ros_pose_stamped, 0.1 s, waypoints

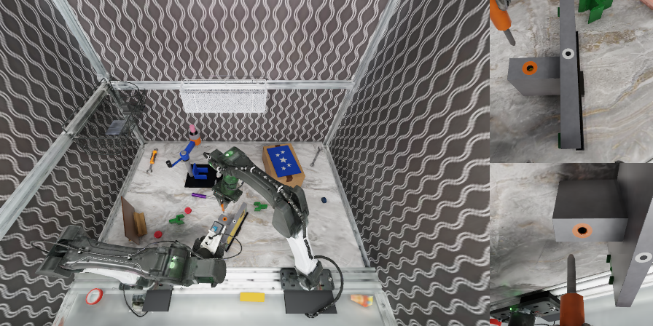R 233 19 174, -28 23 -93, -51 -86 -6, 14. L 95 27 168, 64 -35 -69, -48 -88 -1, 44. Camera -105 -61 883, 62 0 -79, 0 -100 1
right_pose: {position: {x: 0.2329, y: 0.0188, z: 0.1743}, orientation: {x: -0.949, y: 0.254, z: 0.169, w: 0.076}}
right_gripper: {position: 0.0135}
left_pose: {position: {x: 0.0948, y: 0.0271, z: 0.1677}, orientation: {x: 0.889, y: -0.231, z: 0.384, w: 0.096}}
left_gripper: {position: 0.0436}

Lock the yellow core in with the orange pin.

right_pose: {position: {x: 0.2292, y: 0.0146, z: 0.1549}, orientation: {x: -0.943, y: 0.269, z: 0.186, w: 0.058}}
right_gripper: {position: 0.0068}
left_pose: {position: {x: 0.0950, y: 0.0278, z: 0.1678}, orientation: {x: 0.889, y: -0.228, z: 0.383, w: 0.099}}
left_gripper: {position: 0.0444}
